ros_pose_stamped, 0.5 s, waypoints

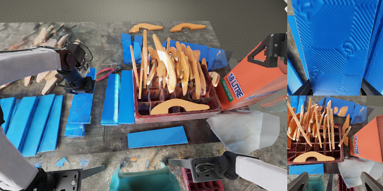R 272 -357 443, 50 -1 -87, -2 -100 0, 92. L 361 228 122, 1 -1 -100, -9 -100 1, 70. Camera 63 2 688, 42 -8 -90, -8 -100 5
right_pose: {position: {x: 0.2716, y: -0.3565, z: 0.4426}, orientation: {x: 0.966, y: -0.010, z: 0.256, w: 0.004}}
right_gripper: {position: 0.0920}
left_pose: {position: {x: 0.3607, y: 0.2282, z: 0.1218}, orientation: {x: 0.999, y: -0.044, z: 0.004, w: 0.005}}
left_gripper: {position: 0.0703}

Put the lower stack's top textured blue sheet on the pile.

right_pose: {position: {x: 0.2716, y: -0.3564, z: 0.4427}, orientation: {x: 0.966, y: -0.010, z: 0.257, w: 0.004}}
left_pose: {position: {x: 0.3261, y: 0.2878, z: 0.0853}, orientation: {x: 1.000, y: -0.021, z: 0.013, w: 0.004}}
left_gripper: {position: 0.0297}
